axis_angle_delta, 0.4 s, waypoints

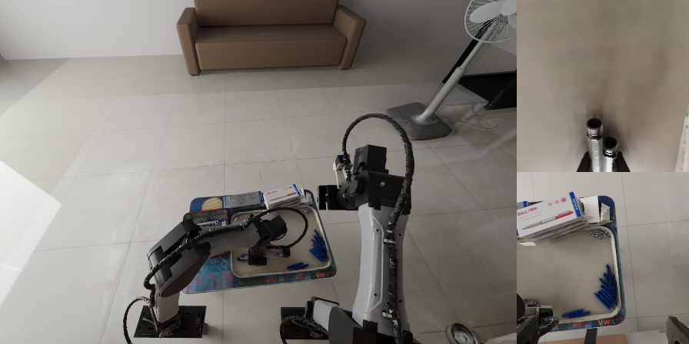R 275 -274 312, 48 0 -88, 1 -100 0, 93. L 199 -46 16, 0 1 -100, -100 3 0, 17. Camera -53 -47 824, 64 0 -76, 1 -100 1

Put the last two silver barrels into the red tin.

right position: 0.0 0.0 0.0
left position: 0.7 1.8 5.8; rotation: 0.72 0.70 0.00 0.6; gripper: 1.4
